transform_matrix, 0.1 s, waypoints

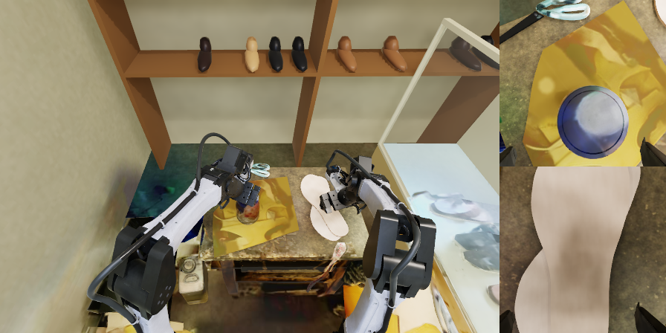R 438 -296 81, 37 12 -92, 32 -95 1, 92. L 430 35 166, 49 -21 -85, -41 -91 -1, 92. Camera -45 5 823, 66 0 -75, 0 -100 0
right matrix: 0.873 0.316 0.372 0.438 0.293 -0.949 0.118 -0.296 0.390 0.006 -0.921 0.081; gripper: 0.092
left matrix: 0.769 -0.415 0.487 0.430 -0.356 -0.910 -0.213 0.035 0.531 -0.009 -0.847 0.166; gripper: 0.092

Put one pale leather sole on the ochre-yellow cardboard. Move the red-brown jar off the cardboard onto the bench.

right matrix: 0.864 0.314 0.393 0.445 0.288 -0.949 0.126 -0.295 0.413 0.004 -0.911 0.086
left matrix: 0.741 -0.434 0.513 0.442 -0.361 -0.901 -0.241 0.017 0.567 -0.006 -0.824 0.172
